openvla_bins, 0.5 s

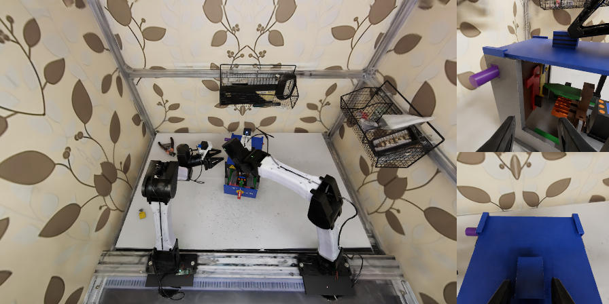R 79 -13 865, 15 -33 93, 98 13 -12, 37. L -43 16 946, 95 -21 21, 30 74 -60, 45. Camera 889, -1 -63 -78

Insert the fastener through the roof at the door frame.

129 108 119 137 117 133 100 93 117 124 107 101 103 123
